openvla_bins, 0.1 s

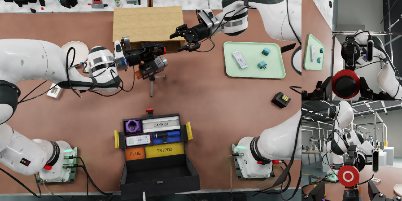R 114 -271 853, -89 43 -15, -46 -84 30, 77. L 52 -243 848, 95 -31 11, 0 -33 -94, 52. Camera 1048, 0 -33 -94

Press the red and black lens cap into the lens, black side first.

128 128 128 128 128 128 217 128 128 128 128 128 128 32
